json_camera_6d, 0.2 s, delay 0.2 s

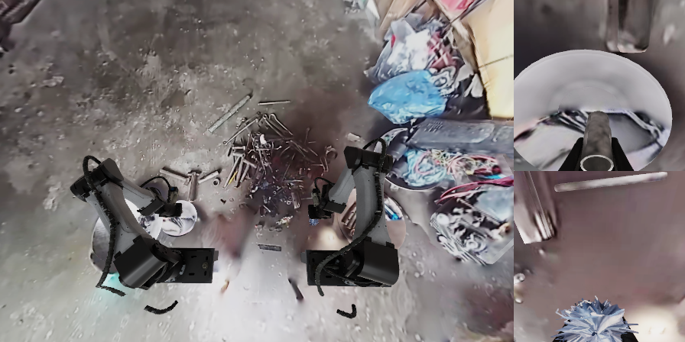R 292 221 934, -2 37 93, 100 0 3, 30. L -407 211 945, 3 32 95, 100 -2 -2, 23. Camera 1022, -1 -38 -93
{"right": {"position": [0.292, 0.221, 0.934], "rotation": [-0.012, -0.928, 0.373, 1.000, -0.002, 0.027], "gripper": 0.030}, "left": {"position": [-0.407, 0.211, 0.945], "rotation": [-0.010, -0.948, 0.317, 1.000, -0.019, -0.024], "gripper": 0.023}}

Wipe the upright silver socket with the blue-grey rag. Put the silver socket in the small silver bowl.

{"right": {"position": [0.301, 0.236, 0.940], "rotation": [-0.023, -0.921, 0.390, 1.000, -0.022, 0.007], "gripper": 0.018}, "left": {"position": [-0.412, 0.238, 0.954], "rotation": [0.009, -0.925, 0.381, 1.000, 0.003, -0.017], "gripper": 0.012}}
